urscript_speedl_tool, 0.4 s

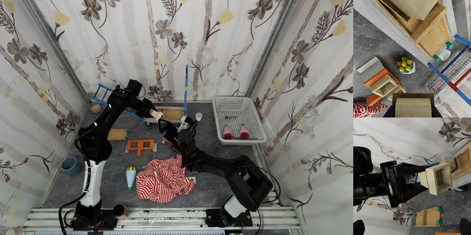R -58 663 493, -55 7 83, 38 91 17, 94. L -128 708 611, 60 77 19, 51 -56 66, 35. Camera 891, 0 77 63, 100 0 0

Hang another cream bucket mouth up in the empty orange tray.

speedl(in_tool([0.000, 0.003, 0.001, -0.01, 0.00, 0.00]), a=5) # right
rq_move(0) # right
speedl(in_tool([-0.053, -0.057, -0.031, -0.08, -0.84, -0.98]), a=5) # left
rq_move(194) # left
